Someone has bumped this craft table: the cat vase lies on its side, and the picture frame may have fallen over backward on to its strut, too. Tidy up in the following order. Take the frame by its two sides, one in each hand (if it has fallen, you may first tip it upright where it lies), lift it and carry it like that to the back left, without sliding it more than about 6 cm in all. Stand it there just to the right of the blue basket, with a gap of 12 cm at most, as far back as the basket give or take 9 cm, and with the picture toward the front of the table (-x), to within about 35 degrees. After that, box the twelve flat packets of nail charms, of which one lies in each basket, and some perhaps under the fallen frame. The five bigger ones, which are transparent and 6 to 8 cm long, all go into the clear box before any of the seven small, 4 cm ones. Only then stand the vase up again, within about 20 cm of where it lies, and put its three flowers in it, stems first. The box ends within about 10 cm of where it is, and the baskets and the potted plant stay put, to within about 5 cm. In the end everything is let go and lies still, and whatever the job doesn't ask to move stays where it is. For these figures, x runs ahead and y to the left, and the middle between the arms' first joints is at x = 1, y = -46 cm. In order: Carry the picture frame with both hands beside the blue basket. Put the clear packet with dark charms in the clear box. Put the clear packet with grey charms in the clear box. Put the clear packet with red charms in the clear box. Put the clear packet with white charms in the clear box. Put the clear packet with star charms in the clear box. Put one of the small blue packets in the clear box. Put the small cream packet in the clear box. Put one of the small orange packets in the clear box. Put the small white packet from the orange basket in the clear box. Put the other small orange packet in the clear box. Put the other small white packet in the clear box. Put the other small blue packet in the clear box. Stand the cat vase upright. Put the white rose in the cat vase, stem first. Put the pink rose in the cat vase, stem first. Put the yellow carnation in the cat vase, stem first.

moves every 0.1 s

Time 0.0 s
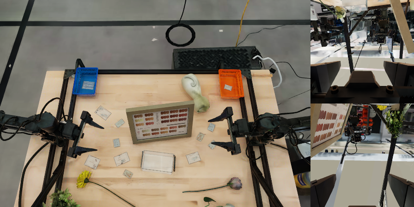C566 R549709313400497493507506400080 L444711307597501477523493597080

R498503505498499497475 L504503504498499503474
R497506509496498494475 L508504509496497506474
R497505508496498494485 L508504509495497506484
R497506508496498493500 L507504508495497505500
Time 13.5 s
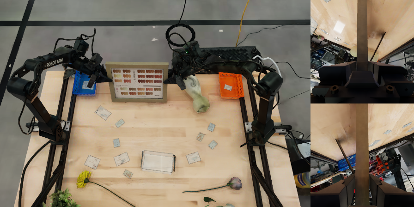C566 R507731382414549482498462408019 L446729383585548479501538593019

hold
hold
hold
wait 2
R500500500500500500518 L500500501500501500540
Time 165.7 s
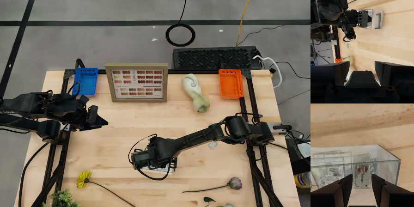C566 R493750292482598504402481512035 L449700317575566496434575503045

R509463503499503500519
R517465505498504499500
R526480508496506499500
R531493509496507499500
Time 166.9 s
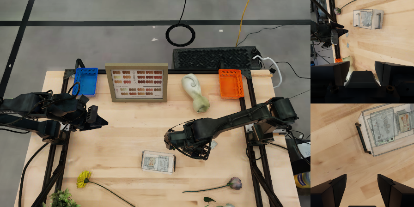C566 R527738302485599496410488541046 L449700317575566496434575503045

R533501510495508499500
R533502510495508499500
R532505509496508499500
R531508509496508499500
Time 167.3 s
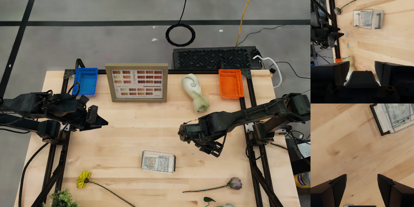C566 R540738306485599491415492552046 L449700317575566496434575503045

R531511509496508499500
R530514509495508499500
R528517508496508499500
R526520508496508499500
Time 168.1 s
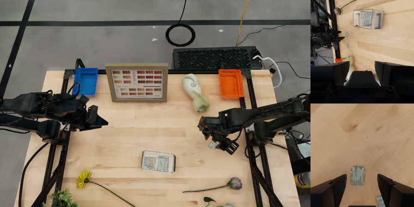C566 R559751312485598484428500569046 L449700317575566496434575503045

R511514503498504500500
R513516503498504499500
R508510502
R503509501
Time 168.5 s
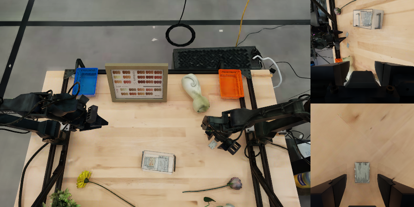C566 R563755313485597483431502572046 L449700317575566496434575503045

R501509500499501500500
R502510500
R501508500
R501506500
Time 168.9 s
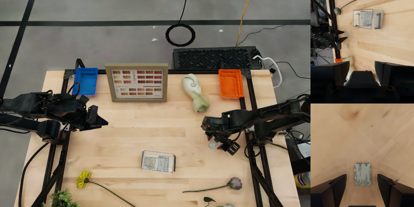C566 R563759313485597482431502573046 L449700317575566496434575503045

R501506500
R501506500
R501505500
R501505501
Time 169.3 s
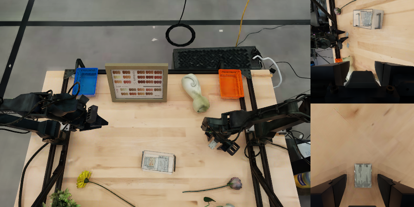C566 R564761313485597482431502573046 L449700317575566496434575503045

R501503500
hold
hold
hold
hold
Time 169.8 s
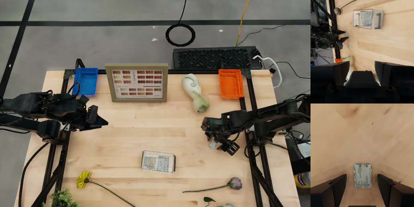C566 R564761313484597482432502573046 L449700317575566496434575503045

R501500500500500500460
R501500500500500500460
R500501500500500500467
R500500500500500500474
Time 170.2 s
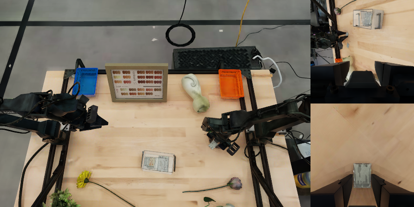C566 R564761313484597482432502573027 L449700317575566496434575503045

R500500500500500500474
R500501500500500500474
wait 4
R495487498501498500490
R489473497502497500490
R478465494504493501490
R472467491505491501490
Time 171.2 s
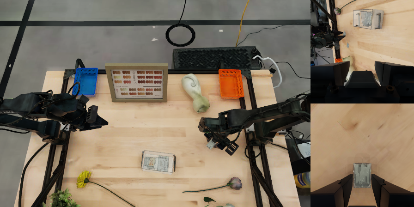C566 R558752311486598484427500568027 L449700317575566496434575503045

R468468490505490502490
R469470491505490502490
R470474492505490502490
R469478492505491502490
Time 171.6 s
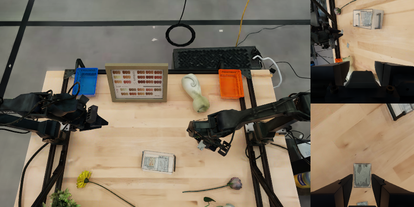C566 R545741307485598489418494557027 L449700317575566496434575503045

R468483491504491502490
R467486490505492501490
R466491490505492501490
R466493490505491501490
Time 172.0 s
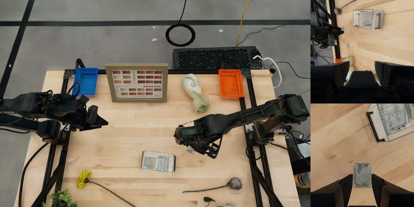C566 R532737303485599493412490546027 L449700317575566496434575503045

R465496490504491502490
R465498490504492502490
R464500489504492501490
R464499489504492501490
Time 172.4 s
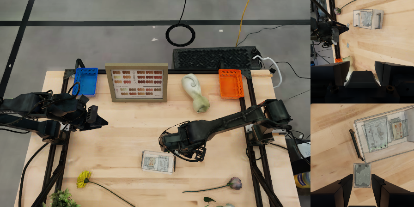C566 R518737299485599497407487535027 L449700317575566496434575503045

R465499489504492502490
R465499490504492502490
R465499490505492501490
R464499489505492501490
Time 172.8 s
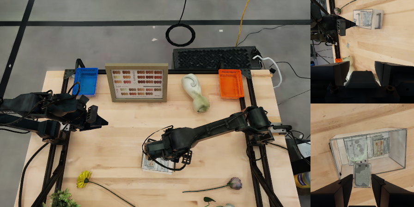C566 R504738295483599501404484523027 L449700317575566496434575503045

R465502490504492501490
R467505490503492501490
R480504494502495501490
R490511497
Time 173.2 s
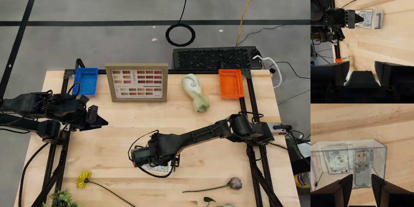C566 R494740292482598503403482513027 L449700317575566496434575503045

R494517499501499501490
R495520499
R497513499
R498510499
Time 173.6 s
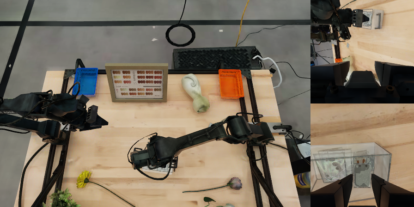C566 R493746292482598504402482513027 L449700317575566496434575503045

R499510500
R500510501
R500507500
R499505500
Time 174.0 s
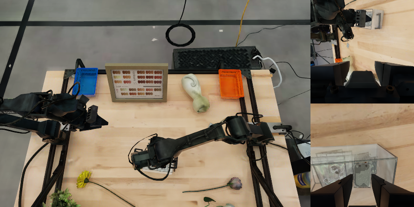C566 R493750292482598504402482513027 L449700317575566496434575503045

R499505500
R499505500
R500505500
R500505500
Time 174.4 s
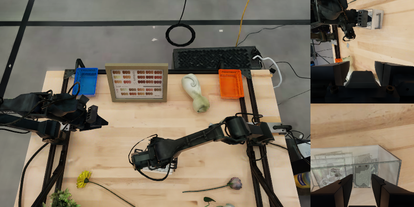C566 R493752292482598504402482513027 L449700317575566496434575503045

R499502500
hold
hold
hold
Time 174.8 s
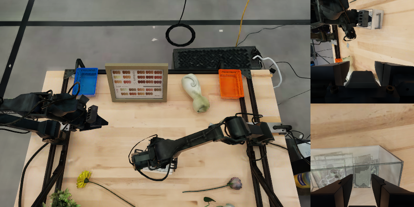C566 R493753292482598504402482513027 L449700317575566496434575503045

hold
R500484500500499500523
R500469500500499500523
R508463506500501500520
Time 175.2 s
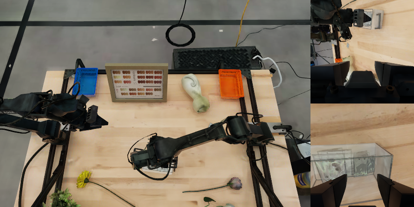C566 R493745292482598504402482512046 L449700317575566496434575503045

R518467511500503499500
R525482516500503498500
R529494517499503497500
R530501519499504497500
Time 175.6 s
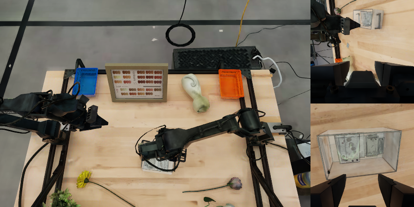C566 R503738298485599504403485516048 L449700317575566496434575503045

R531500519499504498500
R531500518499504498500
R530500518499504498500
R530500518499504497500
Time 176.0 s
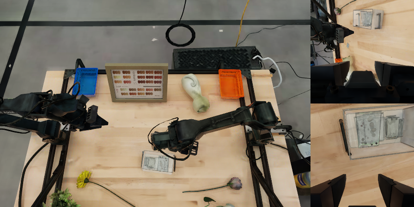C566 R515738305488599503403488522048 L449700317575566496434575503045

R530499518499504497500
R530499518500504498500
R531500518500504498500
R531501518499503498500
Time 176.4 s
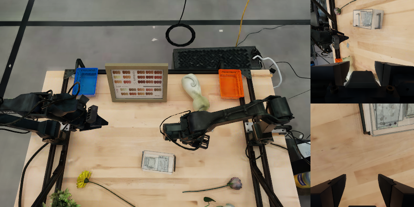C566 R527737312491600503404491527048 L449700317575566496434575503045

R530500519499504497500
R530500519499504497500
R530501518499504498500
R530505518499504498500
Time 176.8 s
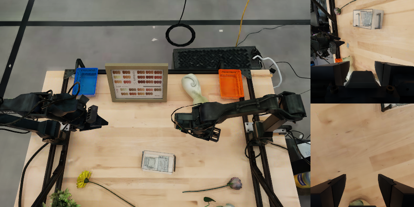C566 R539737320495600502406495533048 L449700317575566496434575503045

R530507518499504497500
R529511517499504497500
R528514516500504497500
R526517515500504498500
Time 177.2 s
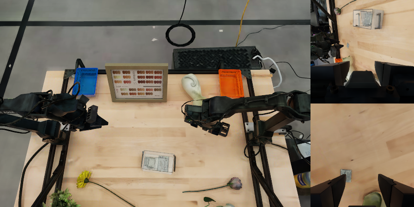C566 R550742326499600501408498538048 L449700317575566496434575503045

R525519515499503498500
R523522514499503498500
R522523513499503498500
R513515507
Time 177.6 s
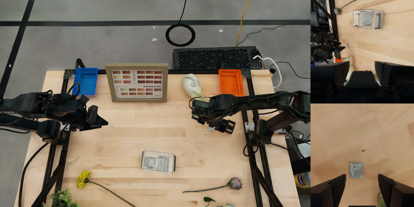C566 R559749331501600500409501542048 L449700317575566496434575503045

R510513506500502499500
R510514506500502499500
R512516507500503498500
R508510504
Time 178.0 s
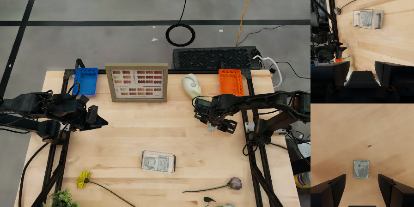C566 R563755334503600499411503545048 L449700317575566496434575503045

R504509502
R501510501
R502510501
R502508501
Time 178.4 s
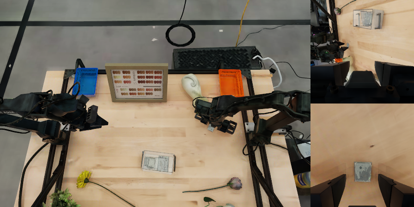C566 R564758334503600499411503545048 L449700317575566496434575503045

R501506500
R500505500
R501505501
R501505501
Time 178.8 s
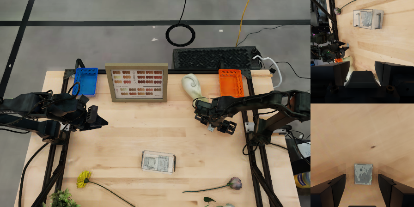C566 R564760334503600499411503545048 L449700317575566496434575503045

R501505500
R501504500
hold
hold
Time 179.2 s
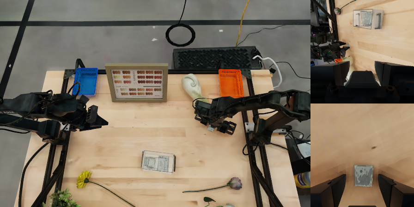C566 R564762334503600499411503545048 L449700317575566496434575503045

hold
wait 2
R500500500499500500460
R500500500499500500460
R500500500500500500465
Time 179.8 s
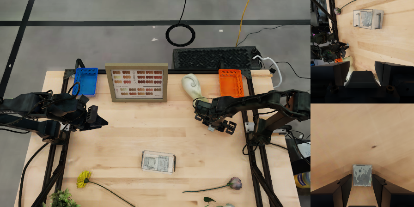C566 R565762334503600499411503545029 L449700317575566496434575503045

R500500500500500500472
R500500500500500500472
R500500500500500500472
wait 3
R495487497
R489473494500499501490
